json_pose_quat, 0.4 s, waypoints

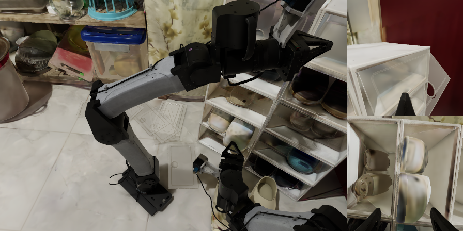R 241 134 147, 88 47 -9, 5 9 99, 69. L 278 46 562, 73 -67 12, -68 -73 0, 0. Camera -196 5 786, 50 45 -74, 67 -74 0
{"right": {"position": [0.241, 0.134, 0.147], "rotation": [0.363, 0.364, 0.641, 0.570], "gripper": 0.069}, "left": {"position": [0.278, 0.046, 0.562], "rotation": [0.274, 0.619, -0.241, 0.695], "gripper": 0.000}}

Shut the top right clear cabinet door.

{"right": {"position": [0.229, 0.139, 0.171], "rotation": [0.344, 0.392, 0.650, 0.553], "gripper": 0.049}, "left": {"position": [0.303, 0.044, 0.523], "rotation": [0.244, 0.663, -0.242, 0.665]}}
